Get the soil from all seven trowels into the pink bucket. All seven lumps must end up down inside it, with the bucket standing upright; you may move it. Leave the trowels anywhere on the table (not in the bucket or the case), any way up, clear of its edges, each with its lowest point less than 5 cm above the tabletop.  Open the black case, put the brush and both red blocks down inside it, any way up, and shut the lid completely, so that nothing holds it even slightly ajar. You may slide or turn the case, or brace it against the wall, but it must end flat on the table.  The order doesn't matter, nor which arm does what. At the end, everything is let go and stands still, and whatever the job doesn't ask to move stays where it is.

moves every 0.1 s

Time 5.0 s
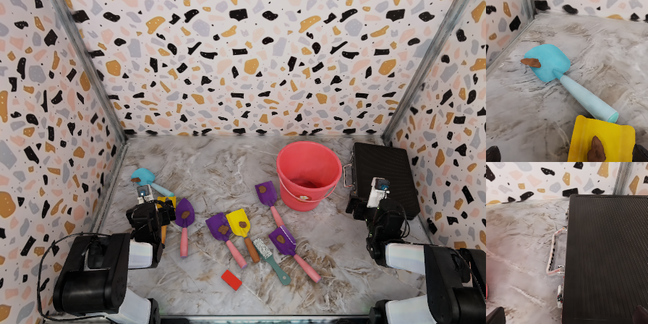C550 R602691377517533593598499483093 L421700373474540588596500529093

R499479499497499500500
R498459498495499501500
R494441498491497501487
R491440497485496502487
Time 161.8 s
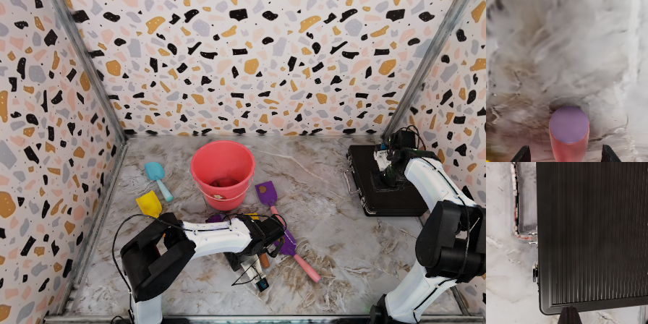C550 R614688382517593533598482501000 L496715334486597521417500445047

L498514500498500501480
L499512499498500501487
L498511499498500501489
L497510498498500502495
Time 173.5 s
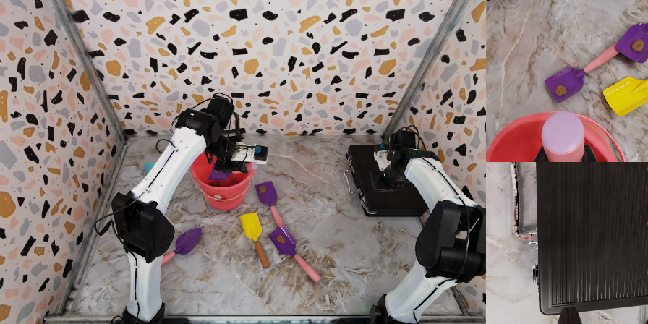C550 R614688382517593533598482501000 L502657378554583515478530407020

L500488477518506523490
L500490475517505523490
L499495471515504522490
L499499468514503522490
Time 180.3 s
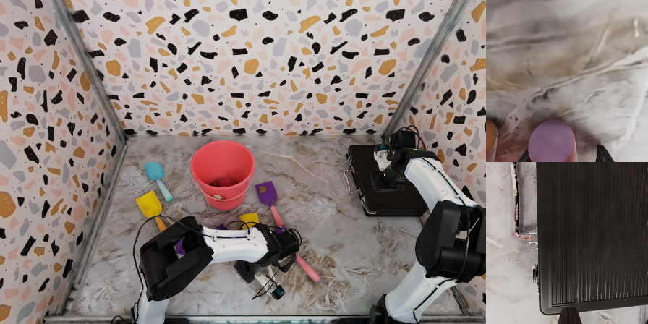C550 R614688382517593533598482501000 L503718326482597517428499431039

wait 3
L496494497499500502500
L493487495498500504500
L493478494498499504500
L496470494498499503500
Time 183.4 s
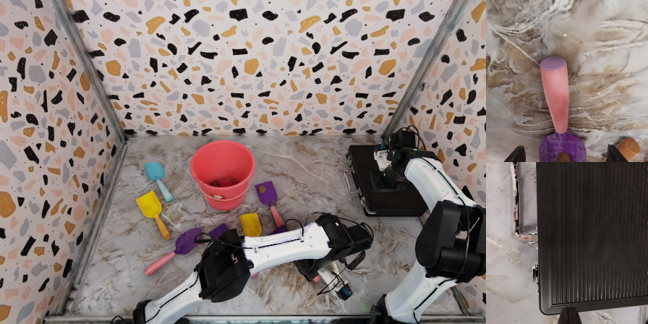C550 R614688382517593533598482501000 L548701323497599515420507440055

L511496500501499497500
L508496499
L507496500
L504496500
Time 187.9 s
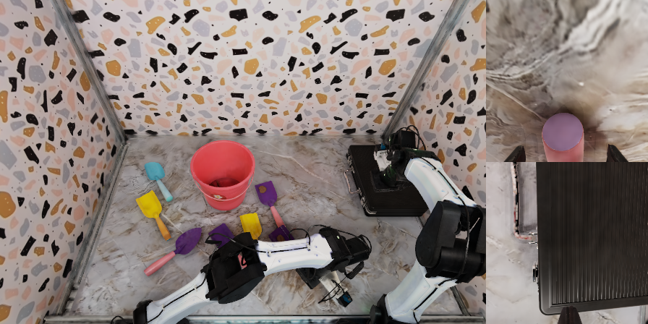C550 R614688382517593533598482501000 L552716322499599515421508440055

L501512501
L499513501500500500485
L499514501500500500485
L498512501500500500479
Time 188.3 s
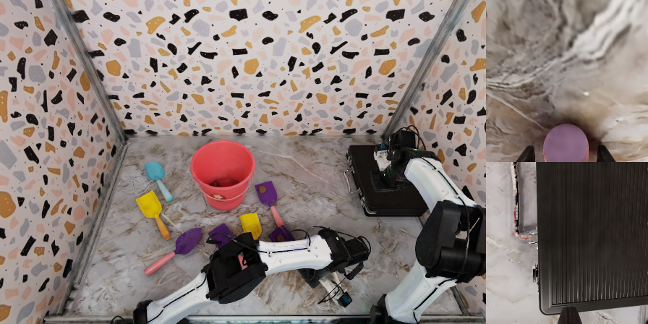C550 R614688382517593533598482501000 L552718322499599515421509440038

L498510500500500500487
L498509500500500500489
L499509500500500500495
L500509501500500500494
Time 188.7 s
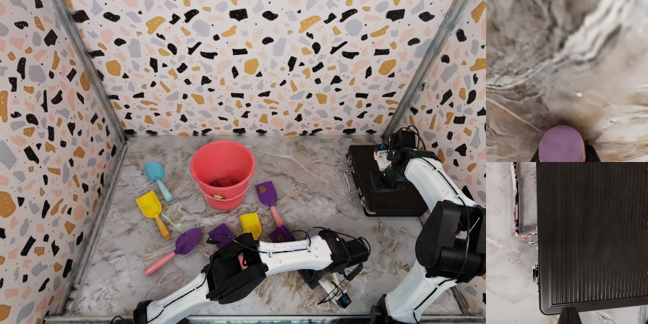C550 R614688382517593533598482501000 L551718322498599515420508440023

L500509501
R497498486501501502514 L500508501500500499495
R493495473502503504511 L500508501500500499495
R491492460502505505536 L500509500500500499490
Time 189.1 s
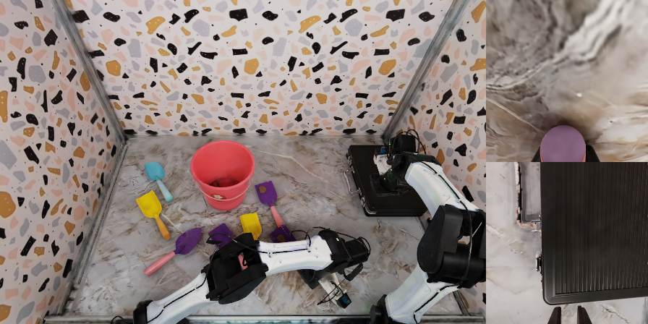C550 R613689377516593532599483500018 L551718322498599515420508440023

R489487458504506505528 L500509500
R491488460503506505515 L500509500
R491494458502506506511 L500499501
R491497458500506506511 L500489500
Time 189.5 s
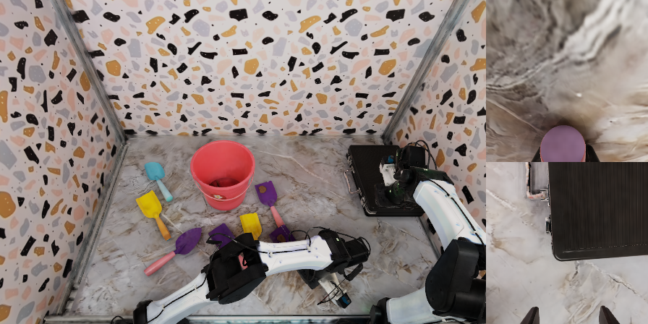C550 R610684366515592536599486496043 L551718322498599515420508440022

R491499459500506506506 L501482500
R492498467500505505500 L502478500
R494498472501504504500 L501475501
R495499476501504504500 L498477500
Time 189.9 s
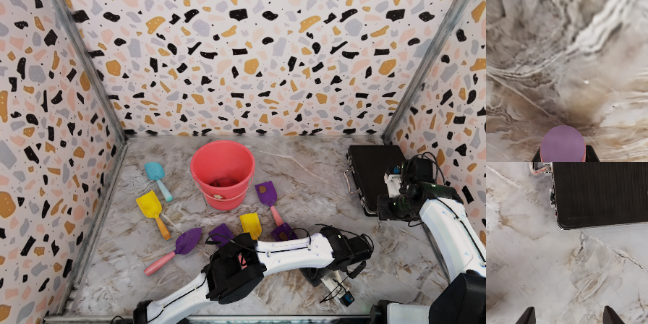C550 R608683355513592537599489491049 L552715322499599516420509440022

R496500479501503503500 L497478499
R497499482501503503500 L498478499
R497500486501502503500 L499479500
R498501487501502503500 L499481500
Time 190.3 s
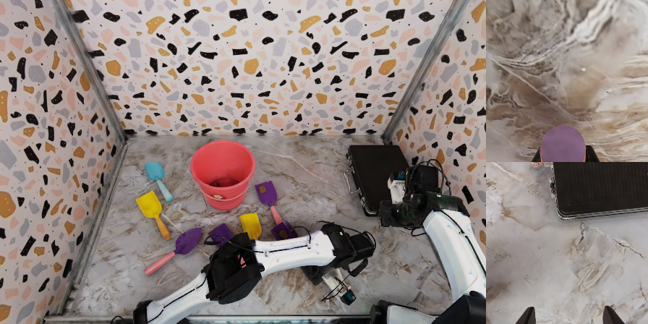C550 R607681350513591539599491489049 L552711322499599515420508440022

R498501488501502502500 L499482500
R497501488501502502500 L499483500
R497500488501502502500 L499483500
R498501491 L499486500
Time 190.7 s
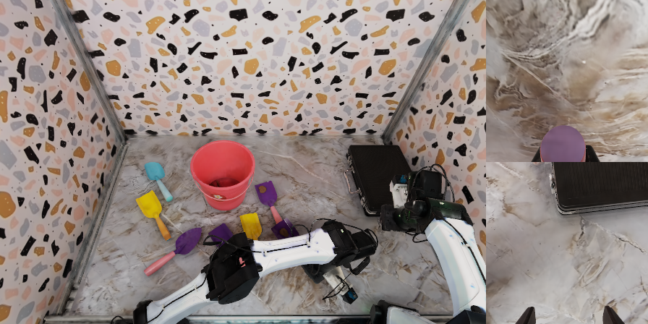C550 R607681347513590542599492488049 L552707322499599515420508440022

R498502494 L499490500
R499504496 L498492500
R499504497 L499493500
R499504497 L500493500
R499503497 L500493500
R499503497 L500492500
R499504497 L500493500
R499503497 L500493500
R499503497 L500492500
R499503497 L500492500
R499503497 L500493500
R499503497 L500492501
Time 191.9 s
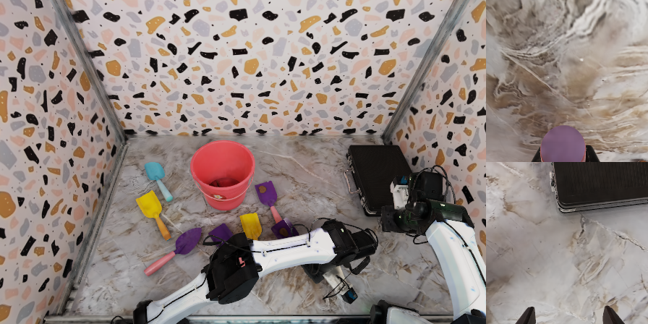C550 R607681346513590541599492487049 L552707322498599515420508440022

R499503498 L500492501
R499502498 L500492500
R500500499 L500492500
L500493500
L500492500
L500492500
L500493500
L500493501
L500492501
L500492500
L500492500
L500492500
L500492500
L494482507502498498490
L488471513504497498490
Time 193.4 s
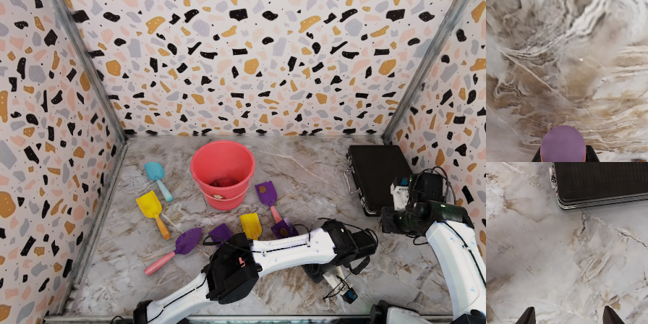C550 R607681345512591541599493486049 L552707322498599515420507440022

L480456520506495497490
L474441527507493495490
L469429533509492492490
L466426534509491491490
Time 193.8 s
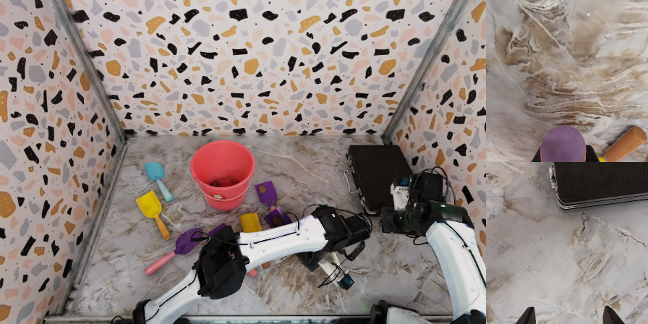C550 R607681345512591541599493486049 L547697327500598518424511436022

L465430534508492491490
L467435534507492491490
L469441534507492490490
L471441534507493488490
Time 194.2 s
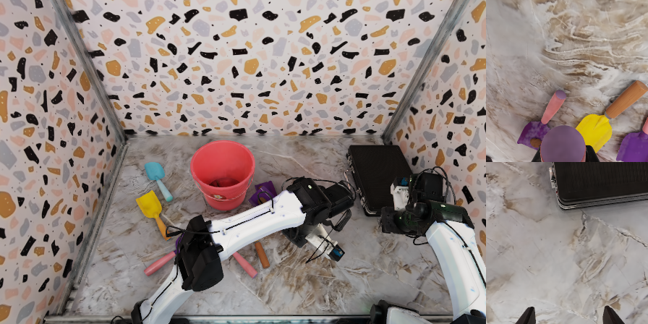C550 R607681345512591541599493486049 L537679339506597524433521429022

L473441534506494485490
L475440535505495483490
L477443536503495480490
L477447537502495479490
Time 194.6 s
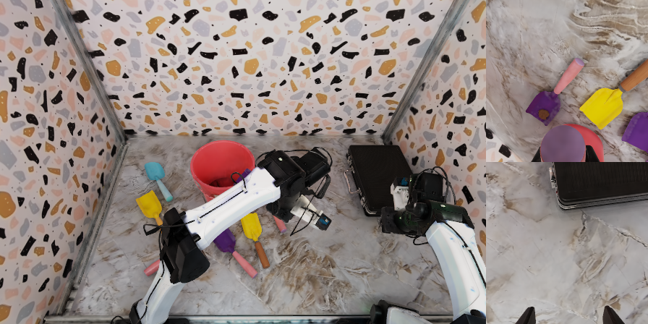C550 R607681345512591541599493486049 L528667351515595526444530422022

L478455535500496479490
L481458535500496478490
L487463528501498479490
L488466528501498479490
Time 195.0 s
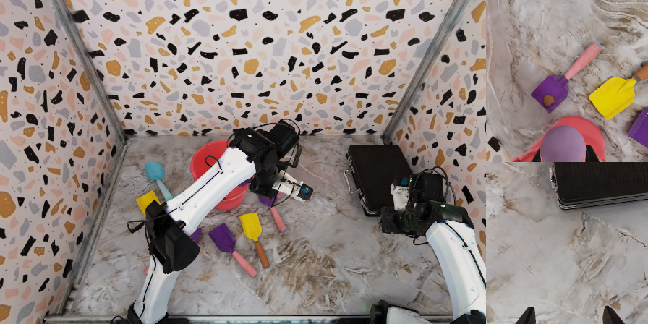C550 R607681345512591541599493486049 L520662363526594522457532416022

L487468529500498478490
L487470527500498479490
L485475530499497479490
L486479532498497478490
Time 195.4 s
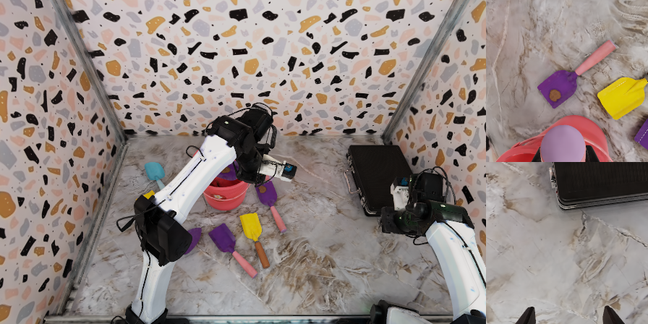C550 R607681345512591541599493486049 L513660372538591519469531410022

L490482528498498480490
L489489532497497480490
L491497534495497479490
L494500529496498481490
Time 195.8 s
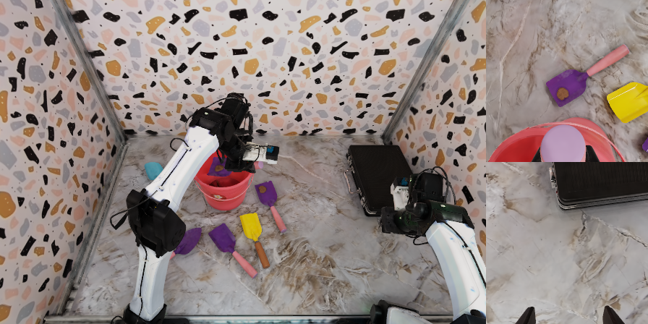C550 R607681345512591541599493486049 L506660381550585515481528406022

L494503531495497480490
L494503531493496477490
L495507531491496474490
L493510531491496473490
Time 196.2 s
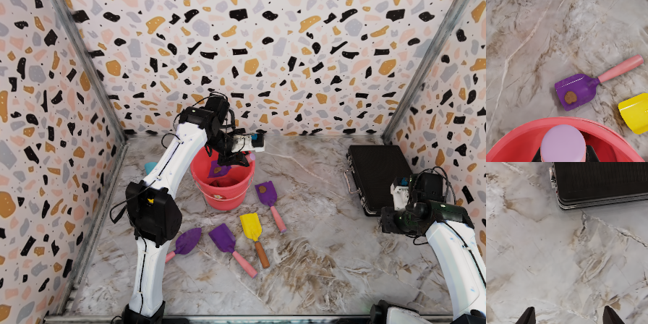C550 R607681345512591541599493486049 L502665391564576511493520402022

L496506527492497472490
L500500523495498470490
L502493521497499469490
L502489520499499469490
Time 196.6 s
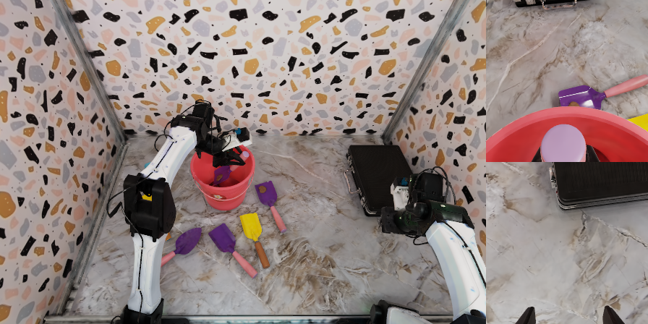C550 R607681345512591541599493486049 L499670396577563508502510400022

L503484516502500475490
L502487509502501481490
L501489504501502486490
L499493500500501489490
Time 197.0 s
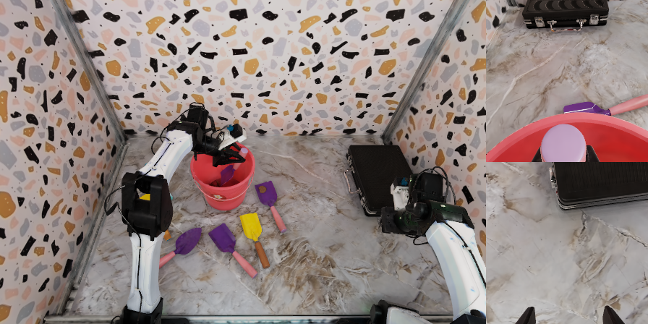C550 R607681345512591541599493486049 L499670400587549508506505400022

L496496500499501490490
L494499499498500491490
L494495500499500491490
L495495500500500492490
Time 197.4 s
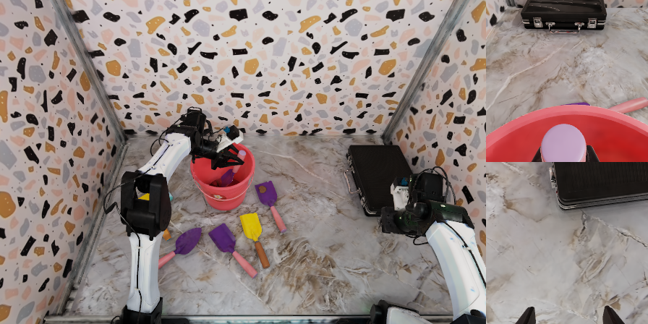C550 R607681345512591541599493486049 L498673399589546506507499400022

L497491500501501493490
L498489500503501494490
L498489500503501494490
L498489501503501495490
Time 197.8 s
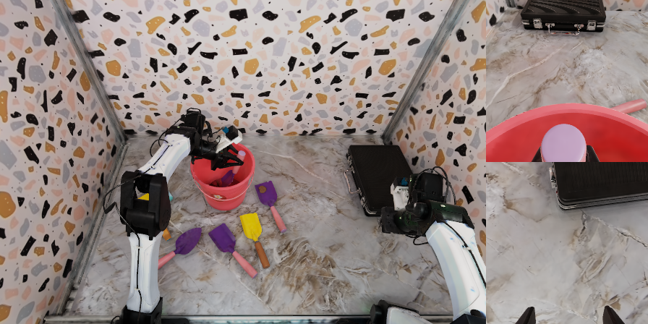C550 R607681345512591541599493486049 L498673399589545506507498400022

L498489501503501495490
L498489501504501495490
L498489501504501495490
L498489501504501495490
L498489500504501495490
L498490500503501495490
L498490500503501496490
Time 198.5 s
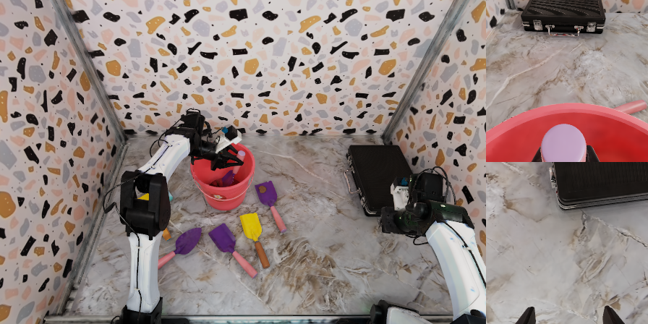C550 R607681345512591541599493486049 L498674399590544505507498400022

L498489500503501497490
L498489500503501497490
L498490500503501497490
L498490500503501497490
L498490500503501497490
L498490500503501497490
L498490500503501497490
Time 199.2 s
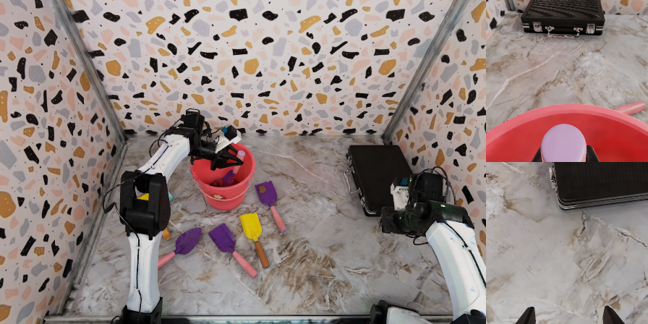C550 R607681345512591541599493486049 L497673399590543505507497400022

L498490500503501498490
L499492500503501499490
L501493500503501499490
L501493500503501499490
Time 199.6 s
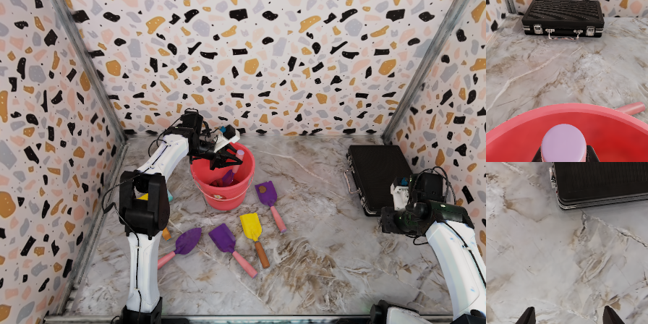C550 R607681345512591541599493486049 L497673399591541505507498400022

L501493500503500499490
L501494500503500500490
L501494500
L501494499
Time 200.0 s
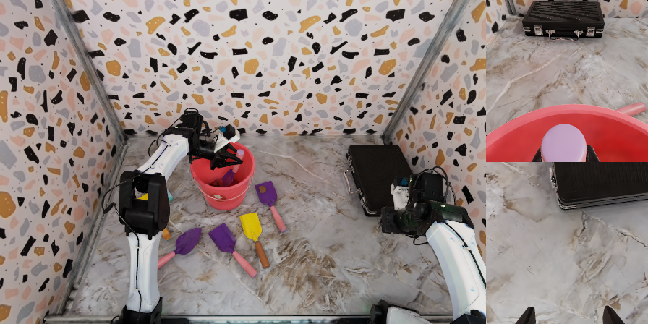C550 R607681345512591541599493486049 L497672399591541505507498400022

L501495499
L502493496507501505490
L504491492511502509490
L507488487515503514490
L508482482519504518490
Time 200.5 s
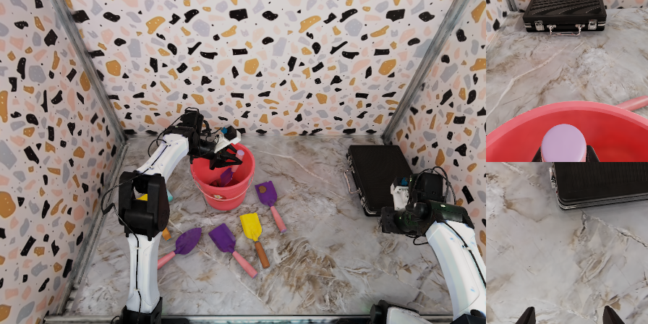C550 R607681345512591541599493486049 L497672399588546507505505400022

L512478477521506520490
L513479476521507521490
L511483477521507522490
L509485478521506523490
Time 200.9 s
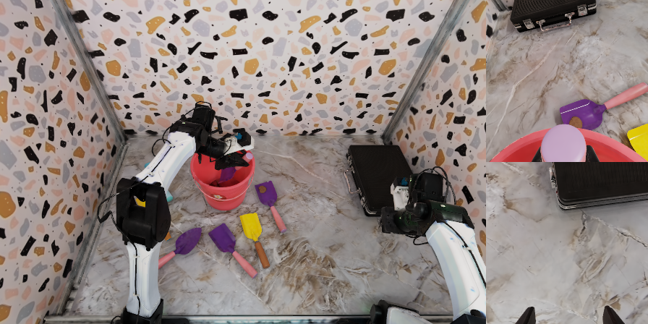C550 R607681345512591541599493486049 L503666391580559509494523403022

L509482479522507523490
L509478479523508523490
L510477479523509523490
L511478478523509523490
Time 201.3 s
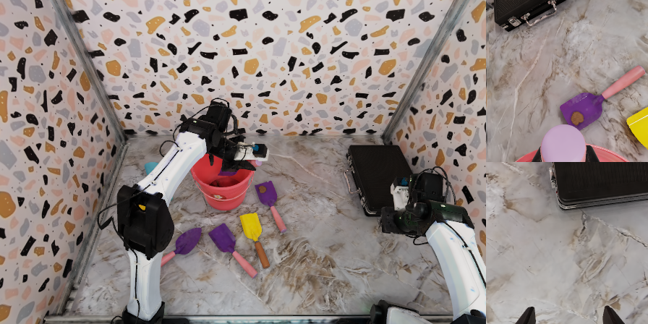C550 R607681345512591541599493486049 L509662384569571513478538410022

L511481477522509523490
L512482476522509523490
L513484475522510523490
L513485475522510523490
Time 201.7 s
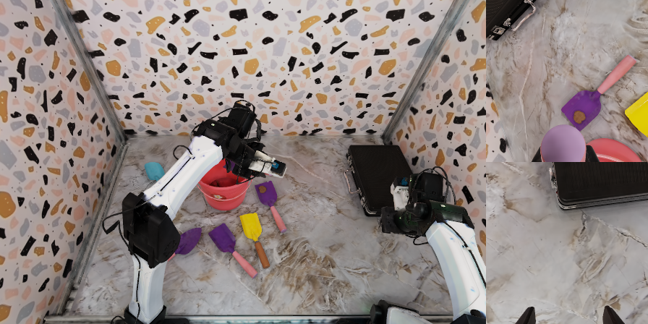C550 R607681345512591541599493486049 L517659375556581517458546422022

L515488473521510522490
L516490473520510522490
L507490483516506516490
L508493485515506514490
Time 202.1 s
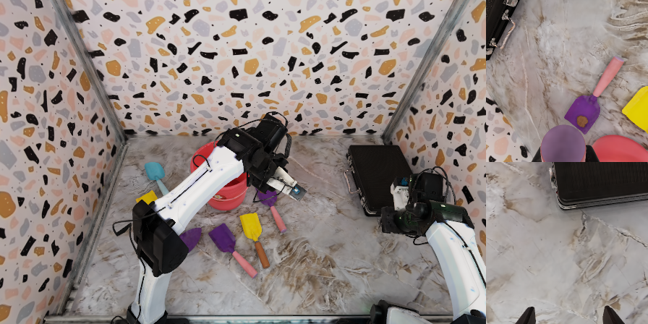C550 R607681345512591541599493486049 L526659364545587521440547436022

L511499484514507514490
L510499486512506513490
L516504481511508513490
L518510481510509513490
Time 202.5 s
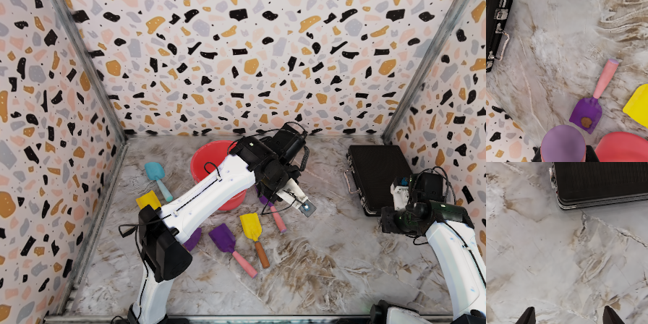C550 R607681345512591541599493486049 L530659358540589524431546445022

L515516486509507513490
L515523487508507514490
L517526485507508514490
L516525486506508513490
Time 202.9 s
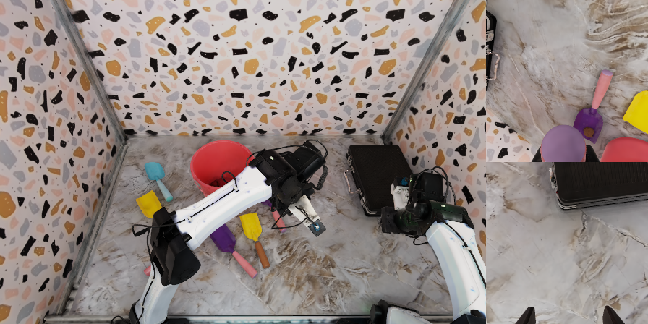C550 R607681345512591541599493486049 L538666349532592524420540455022

L516528484505509512490
L515529484505509512490
L516530482505509512490
L510525490505506510490
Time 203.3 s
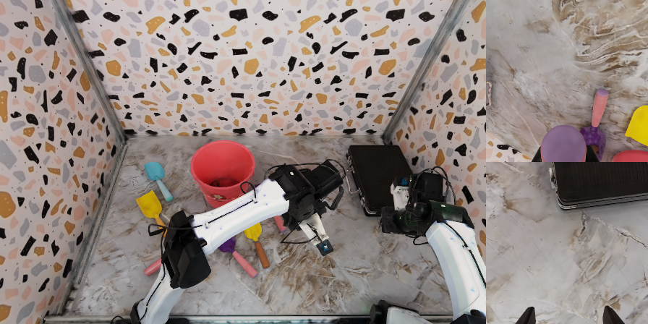C550 R607681345512591541599493486049 L544674342527594521413533464022

L510529489504507510490
L510531488503508510490
L512537486503509511490
L508533490503507510490
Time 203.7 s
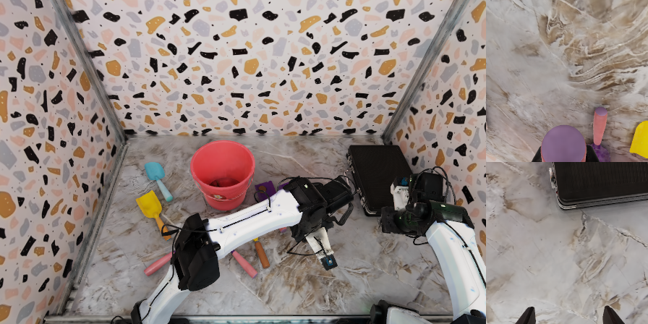C550 R607681345512591541599493486049 L548682337522596517408526471022

L511535489503507509490
L513535489503508508490
L516540488503509508490
L511533493503507507490
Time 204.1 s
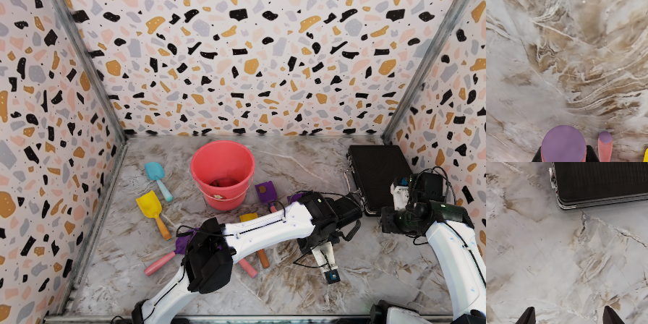C550 R607681345512591541599493486049 L552692332517598514404520478022

L511534494503506506490
L512534494503506505490
L513537493503506505490
L508546494503505506490
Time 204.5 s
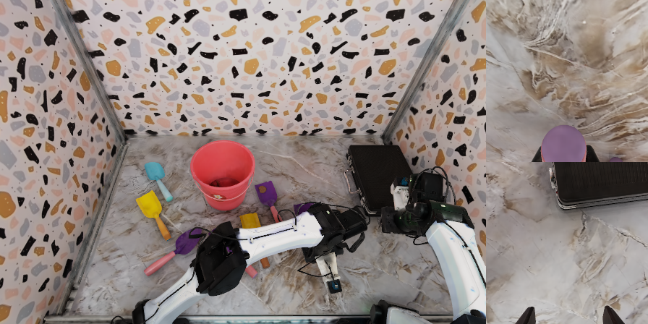C550 R607681345512591541599493486049 L556702329515598512403517483022

L504549494502505506490
L496544494502504507490
L492540495502503508490
L493530497502502507490
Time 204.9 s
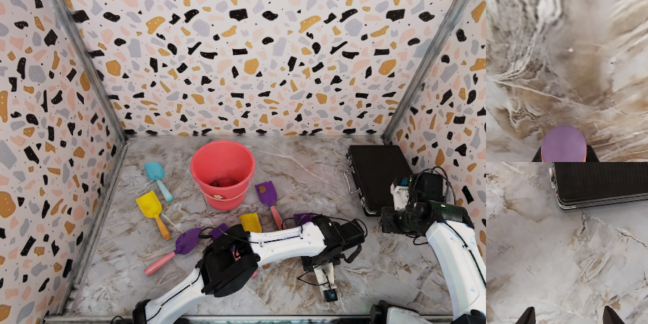C550 R607681345512591541599493486049 L555713327510599510402512485022

L495522499503502505490
L496517500503501504490
L495516500503501504490
L495513500503501504490
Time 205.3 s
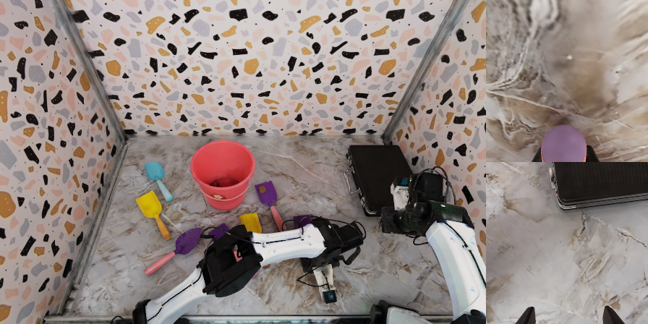C550 R607681345512591541599493486049 L555716327510599510402512485022

L494513499503501505490
L494511499503501505519
L494511499503501505519
L494511499503501505513
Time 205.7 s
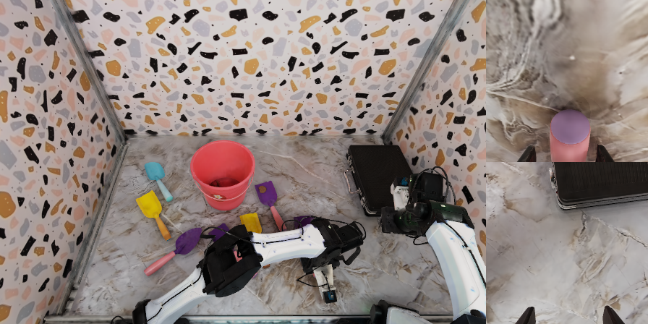C550 R607681345512591541599493486049 L556716327511599511402513485040

L493511499503501505500
L488502497502501507500
L483492495501501509500
L484480499502501508500
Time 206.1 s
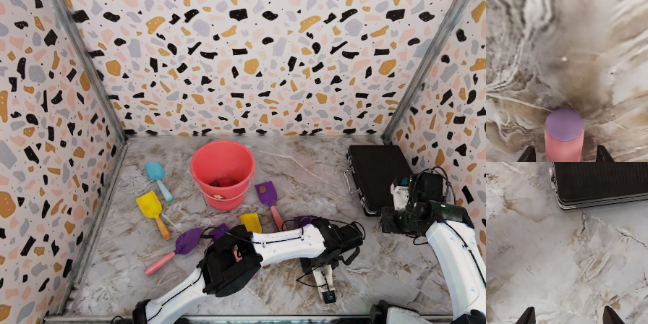C550 R607681345512591541599493486049 L554715326509599510402510485040

L489467504504501504500
L489464518507499500500
L486464529509498497500
L478468540510496497505
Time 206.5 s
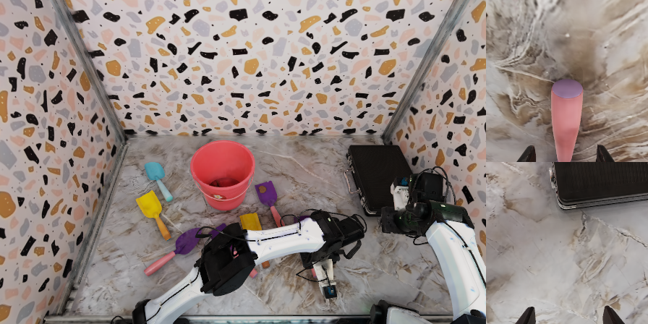C550 R607681345512591541599493486049 L553708330511599511402513484041

L473474546510495498505
L471481546510494499500
L479489532509497501500
L480490530509497501500
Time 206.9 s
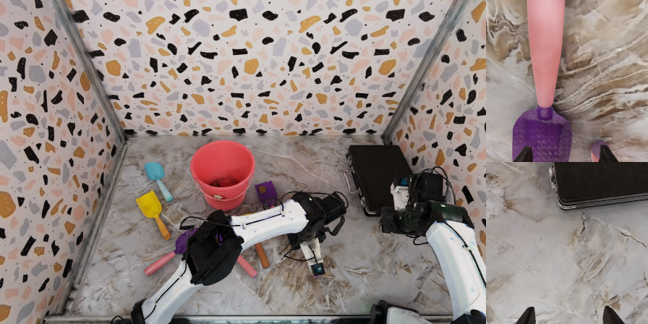C550 R607681345512591541599493486049 L546704342512598516404516478044

L479488532509497500500
L474485537509495500500
L475484536509495500500
L477485531509496500500
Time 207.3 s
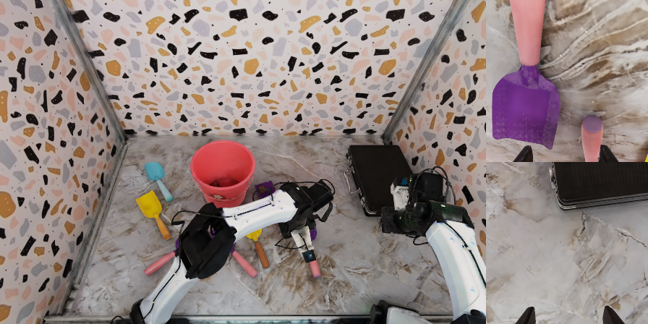C550 R607681345512591541599493486049 L540703352513597520405518473044

L479488523508497501500
L480489519507497502500
L482489518506497502500
L483489516506497502500
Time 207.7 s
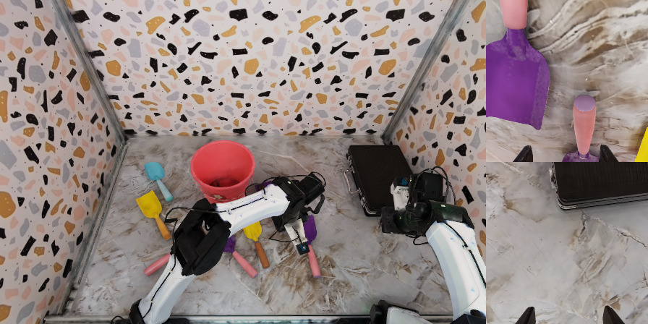C550 R607681345512591541599493486049 L536702357513597522406519470044

L484490513506498503500
L486490511506498503500
L487489511505498503500
L486489511505498502500
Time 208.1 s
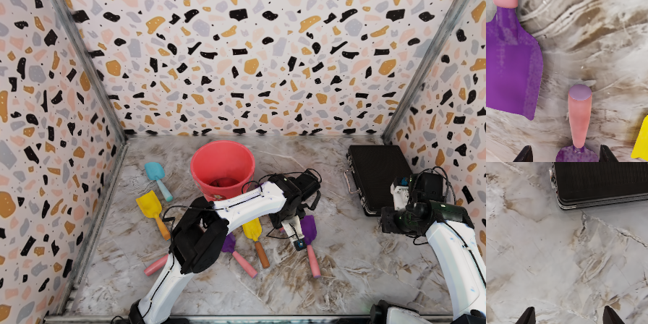C550 R607681345512591541599493486049 L534702360512597523407519469044

L486489511505498502500
L487489509505499502500
L490490506505499503500
L492491504505500503500
